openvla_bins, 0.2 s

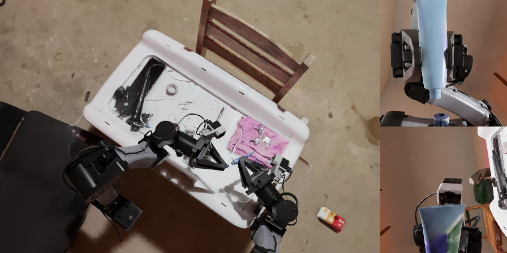R 152 102 1049, -59 -79 19, -18 35 92, 21. L 89 111 1030, 85 48 -19, 8 -48 -88, 11. Camera 1228, 0 -29 -96

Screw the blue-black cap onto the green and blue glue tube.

128 128 128 128 128 128 25 130 127 128 128 128 130 0
